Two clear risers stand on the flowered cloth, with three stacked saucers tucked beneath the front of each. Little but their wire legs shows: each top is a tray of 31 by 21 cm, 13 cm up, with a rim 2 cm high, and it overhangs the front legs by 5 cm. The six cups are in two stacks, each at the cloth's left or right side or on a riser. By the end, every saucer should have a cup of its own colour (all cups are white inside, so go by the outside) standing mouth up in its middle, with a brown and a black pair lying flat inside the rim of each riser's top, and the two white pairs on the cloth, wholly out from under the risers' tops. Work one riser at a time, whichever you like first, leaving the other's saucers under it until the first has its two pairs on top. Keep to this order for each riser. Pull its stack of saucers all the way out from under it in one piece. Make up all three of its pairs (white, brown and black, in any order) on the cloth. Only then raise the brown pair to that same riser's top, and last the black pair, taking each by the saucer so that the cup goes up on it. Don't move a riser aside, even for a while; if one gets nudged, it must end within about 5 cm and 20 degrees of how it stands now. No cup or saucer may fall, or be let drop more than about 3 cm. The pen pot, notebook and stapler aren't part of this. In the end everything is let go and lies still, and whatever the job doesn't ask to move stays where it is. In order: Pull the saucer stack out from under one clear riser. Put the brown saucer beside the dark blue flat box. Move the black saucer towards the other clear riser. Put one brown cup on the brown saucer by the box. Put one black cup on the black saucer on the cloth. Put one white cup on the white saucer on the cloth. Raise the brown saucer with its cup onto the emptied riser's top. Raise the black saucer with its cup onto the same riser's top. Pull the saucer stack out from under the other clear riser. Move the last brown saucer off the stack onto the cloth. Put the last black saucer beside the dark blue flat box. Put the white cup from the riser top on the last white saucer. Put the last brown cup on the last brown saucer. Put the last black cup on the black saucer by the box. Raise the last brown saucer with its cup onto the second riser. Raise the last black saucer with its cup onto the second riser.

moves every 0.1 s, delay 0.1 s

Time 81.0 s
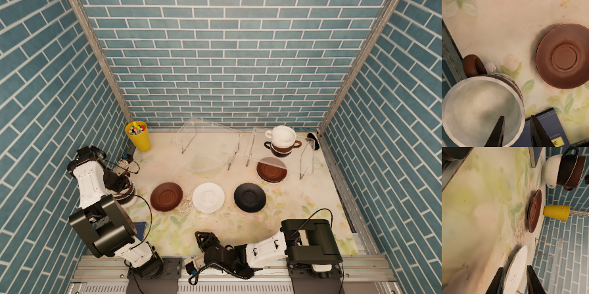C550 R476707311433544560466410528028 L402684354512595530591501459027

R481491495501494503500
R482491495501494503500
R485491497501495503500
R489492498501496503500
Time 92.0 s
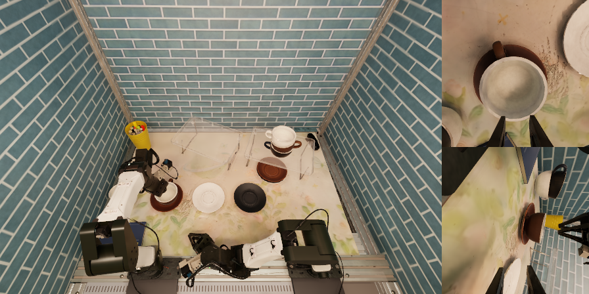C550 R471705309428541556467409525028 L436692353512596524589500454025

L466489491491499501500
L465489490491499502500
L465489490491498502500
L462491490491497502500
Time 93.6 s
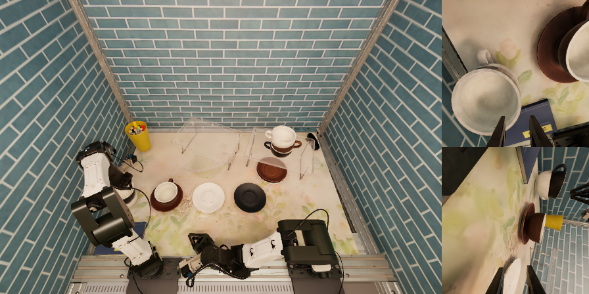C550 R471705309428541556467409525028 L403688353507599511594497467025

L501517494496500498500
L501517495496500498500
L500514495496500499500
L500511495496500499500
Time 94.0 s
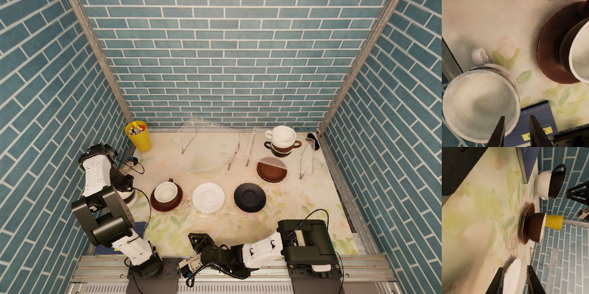C550 R471705309428541556467409525028 L403691352507599510594496467025

L501510495496500499500
L501509494496500498500
L501509494495500498500
L501508494495500498500
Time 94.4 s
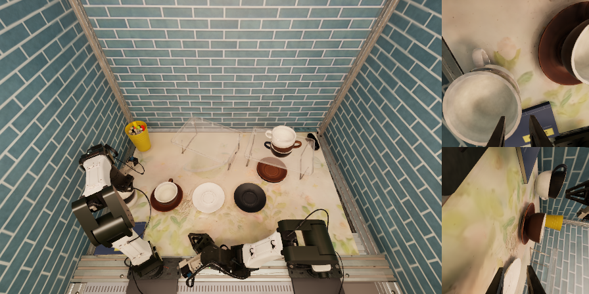C550 R471705309428541556467409525028 L403691352507599510594497467025

L501507494496500498500
L501505495
L501502496
L500500498
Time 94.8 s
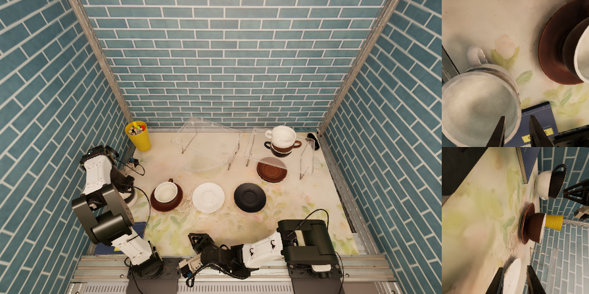C550 R471705309428541556467409525028 L403693352508599508594495467025

hold
hold
L501507499501500501500
L501514499
L501521497
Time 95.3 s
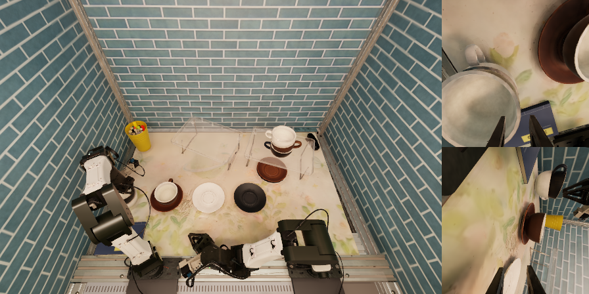C550 R471705309428541556467409525028 L403695351509599507594494467025

L500520499503500502500
L498511502504500503500
L497502504504500503500
L497496505504500503495
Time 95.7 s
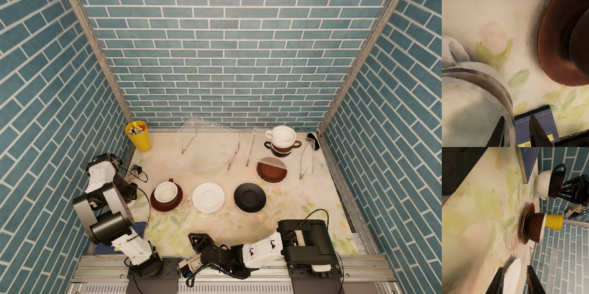C550 R471705309428541556467409525028 L404702348510599505594492467025

L498495504503500502495
L499495503503500502500
L500495502503500501500
L500495503503500501500
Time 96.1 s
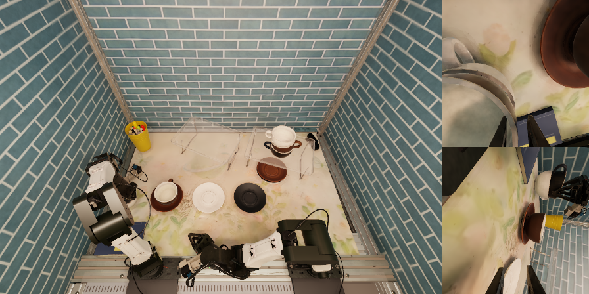C550 R471705309428541556467409525028 L404702349509599505594493467021

L500495502503500501500
L500495502503500501479
L500497502502500501479
L501499501501500500493
L500499501500500500493
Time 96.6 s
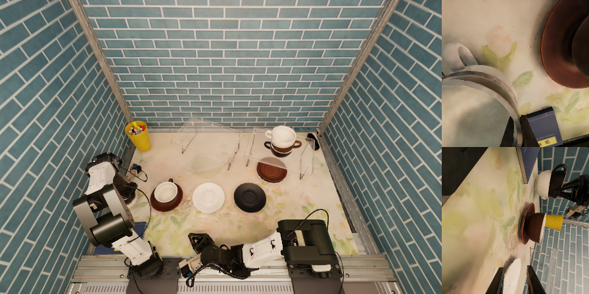C550 R471705309428541556467409525028 L404701349508599507594495467008

L500499501500500500493
L499488504502500500493
L498477506503501501493
L499474508508501500493
L500474510512501499493
L502477510515501498493
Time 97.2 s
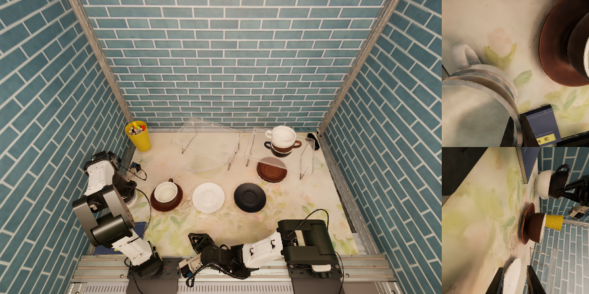C550 R471705309428541556467409525028 L404697350508599511594496467008

L502481510516502498493
L503480507517502497493
L502476506519502497493
L514474506515507498493
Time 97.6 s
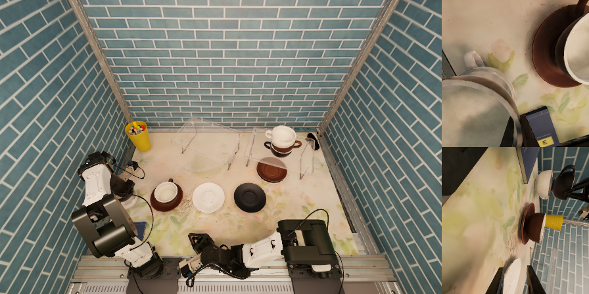C550 R471705309428541556467409525028 L405692349512597523594497467007

L527474506510512499493
L539478505505517499493
L533486504502514498493
L532488504502514500493
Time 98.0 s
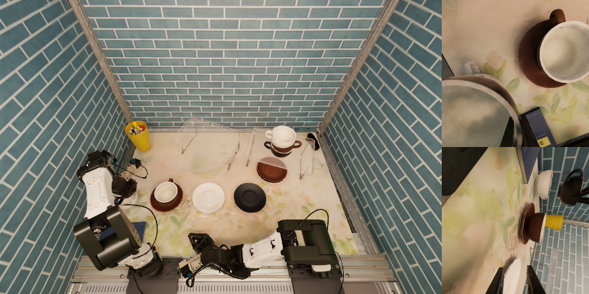C550 R471705309428541556467409525028 L414686349515595527589499455007

L532488506503515502493
L539487507504518503493
L544488506504520502493
L535491504503516501493
